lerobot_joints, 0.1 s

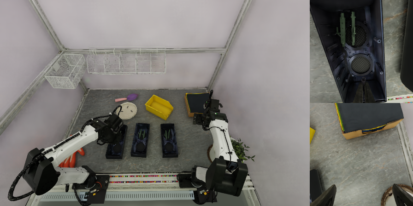R joints -12 72 62 -50 1 0, 304 -372 164, 47 -12 -88, -22 -98 1, 91. L joints -33 76 55 -61 -3 -23, 206 178 100, 14 -3 -99, -18 -98 1, 3. Camera -121 -68 877, 63 0 -78, -1 -100 -1
{"right_j1.pos": -11.9, "right_j2.pos": 72.1, "right_j3.pos": 61.6, "right_j4.pos": -50.0, "right_j5.pos": 1.0, "right_j6.pos": 0.1, "right_grip.pos": 99, "left_j1.pos": -33.3, "left_j2.pos": 75.7, "left_j3.pos": 54.9, "left_j4.pos": -60.9, "left_j5.pos": -3.0, "left_j6.pos": -22.9, "left_grip.pos": 3}

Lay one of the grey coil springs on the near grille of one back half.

{"right_j1.pos": -11.9, "right_j2.pos": 72.1, "right_j3.pos": 61.6, "right_j4.pos": -50.0, "right_j5.pos": 1.0, "right_j6.pos": 0.1, "right_grip.pos": 100, "left_j1.pos": -36.7, "left_j2.pos": 71.6, "left_j3.pos": 51.3, "left_j4.pos": -61.7, "left_j5.pos": -5.7, "left_j6.pos": -35.9, "left_grip.pos": 0}
